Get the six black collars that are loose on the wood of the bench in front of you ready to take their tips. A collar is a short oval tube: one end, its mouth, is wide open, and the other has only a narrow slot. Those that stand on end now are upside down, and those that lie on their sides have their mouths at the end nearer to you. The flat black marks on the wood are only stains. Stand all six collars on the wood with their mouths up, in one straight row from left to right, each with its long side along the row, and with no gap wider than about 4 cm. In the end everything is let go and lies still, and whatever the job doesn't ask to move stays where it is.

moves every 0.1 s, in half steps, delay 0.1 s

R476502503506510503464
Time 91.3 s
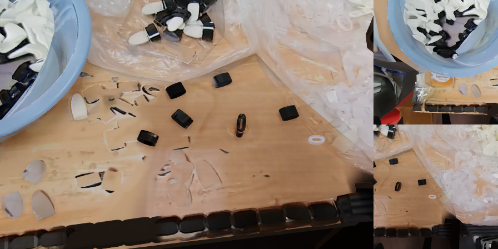C563 R562597328496589546599498513092 L423599311493590543599501514092

R452504505509520505464
R409518502510524507481
R382520496513526506500
R367540496507528504500
R363556503501530501500
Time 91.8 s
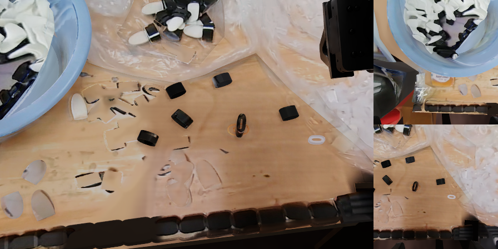C563 R547602327495590544599499512056 L423599311493590543599501514092

R354560504500532503500
R342562503500532503500
R350548500504530504500
R361530499507528507500
R389510507510526509500
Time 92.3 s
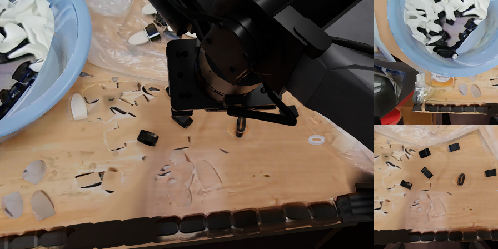C563 R510618322499592539600497508056 L423599311493590543599501514092

R406498512510522509500
R440504507504514504500
R462514501499506499500
R484508499
R492498500
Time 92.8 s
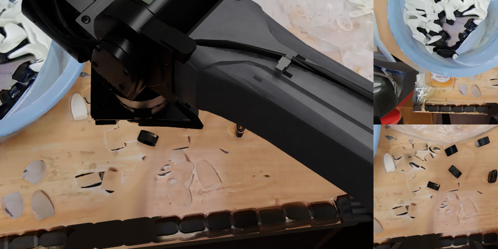C563 R495623322500592538600499502056 L423599311493590543599501514092

R494490500
R494490500
R496490502
R497492500
hold
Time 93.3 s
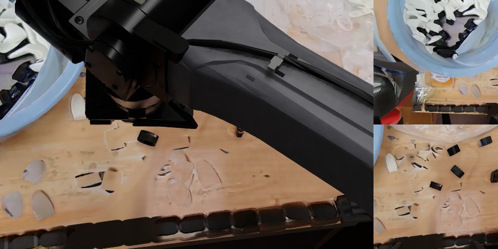C563 R493622322499592538600500502056 L423599311493590543599501514092

R506500500
R507502501
R504500501
R504500501
hold
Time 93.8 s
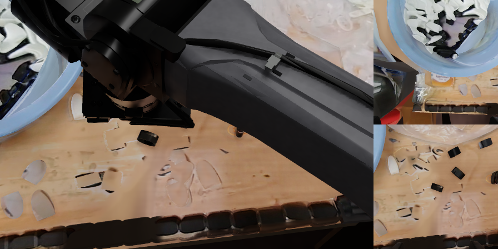C563 R493622322499592539600500501056 L423599311493590543599501514092

hold
hold
hold
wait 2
R491498519522510509500
R481494539544522520500
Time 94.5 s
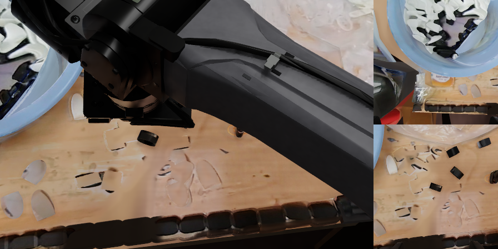C563 R493622322500592539600499501056 L423599311493590543599501514092

R478554545569540522500
R474598547589552524500
R482630538591554512500
R484636539588550507500
R491618537572542500500
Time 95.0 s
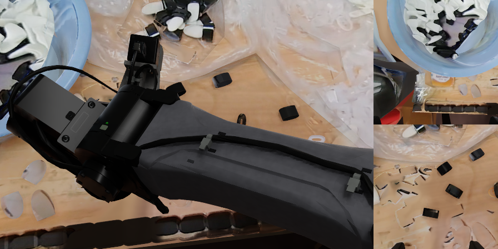C563 R493641324512576564599497485056 L423599311493590543599501514092

R504602525558532495500
R499556516535520500500
R492530509520512502500
R493510505510506504500
R493498505507502504500
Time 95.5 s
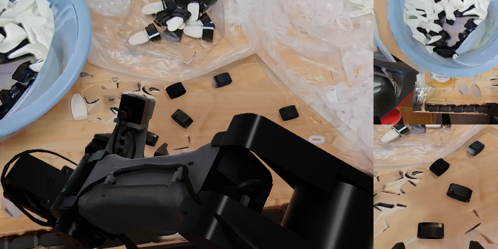C563 R492663327529555578595495468056 L423599311493590543599501514092

R499496501506502503500
R500496500
R499496501
R500496500
hold
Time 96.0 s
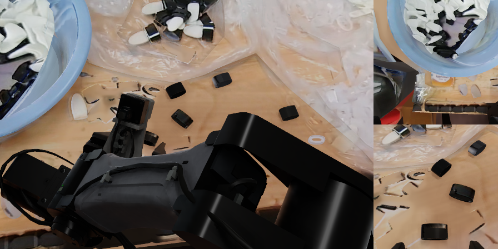C563 R491664328530554579594497466056 L423599311493590543599501514092

hold
hold
hold
hold
hold
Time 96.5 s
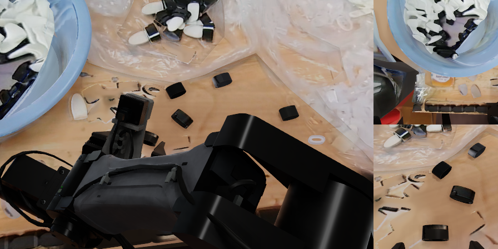C563 R491663328530553580594498466056 L423599311493590543599501514092

R503514508
R505526515
R508542524
R514554526
R520552523495500493500
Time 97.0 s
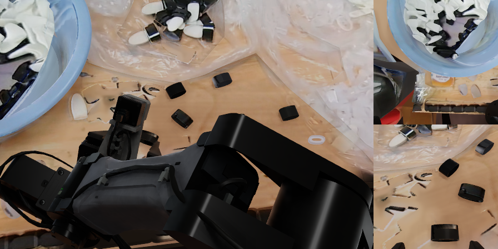C563 R489666329527552581594502467056 L423599311493590543599501514092

R519542520495500493500
R513526512497500495500
R513518506497498495500
R516514503495498493500
R519514503495500493500
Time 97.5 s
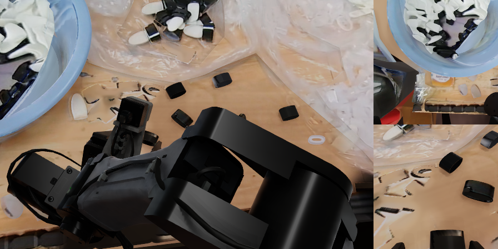C563 R490670332528552581594502466056 L423599311492590543599501514092

R519512503494500492500
R520512502494500492495
R517512502495500493495
R511510499496500496500
R504506498
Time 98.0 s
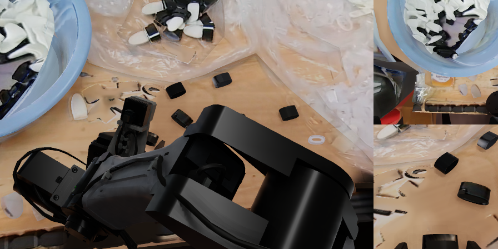C563 R492671332529552580594499466052 L423599311492590543599501514092

hold
hold
hold
hold
hold
hold
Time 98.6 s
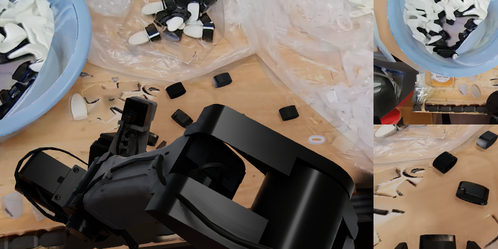C563 R492672332530552580594498466052 L423599311492590543599501514092

hold
R500502500499500501466
R500502500499500501466
R500500500500500500482
R500500500499500499489
R500500500499500499489
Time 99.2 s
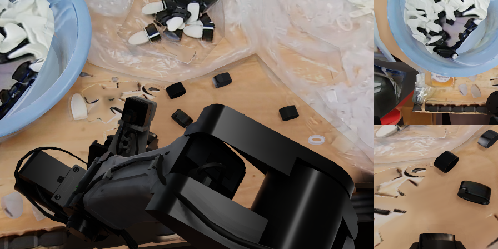C563 R492672332529552580594499466029 L423599311492590543599501514092

R500500500499500499489
R504474493490496496490
R506446484480494493490
R499430459445482504490
R488416438418472520490
R478412429404466532490
R476424422396462535490
R487466407386460522490
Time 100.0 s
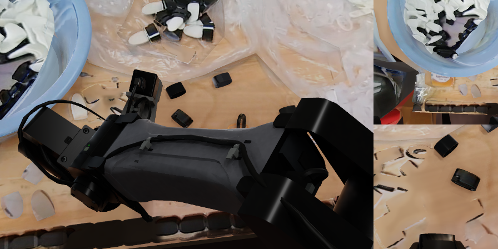C563 R492663327519577561597496475029 L423599311492590543599501514092

R497496393379460512490
R499488384372458508490
R498476380366458509490
R494474393373462507490
R494472405386466505490
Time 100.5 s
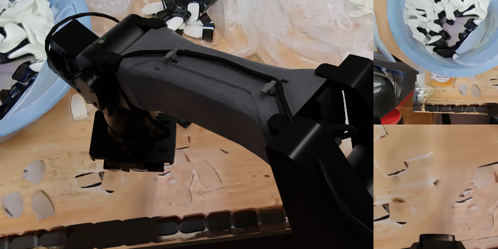C563 R490660316503600492600497498029 L423599311492590543599501514092

R492502428417474503490
R492528449445482502490
R499540477477490498490
R496542507503494500490
R494522513509496502490
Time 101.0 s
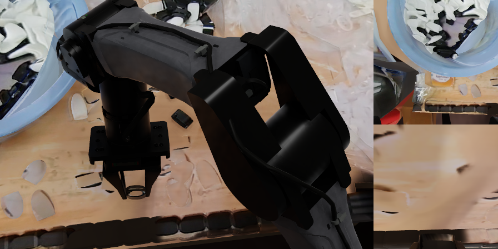C563 R489667309506589455599498511029 L423599311492590543599501514092

R496512510507496501490
R499502504
hold
hold
hold
